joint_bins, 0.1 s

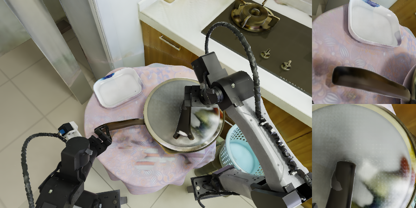R joints 16 76 85 -77 9 24, 274 -200 250, 38 -6 -92, -17 -98 -1, 93. L joints -25 33 33 -38 -11 -50, 224 182 176, 78 -14 -62, 26 -81 52, 93. Camera 2 -6 843, 42 -5 -91, -15 -99 -1

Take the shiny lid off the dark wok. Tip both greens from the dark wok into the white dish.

134 131 127 129 131 137 255 107 130 117 141 105 107 255
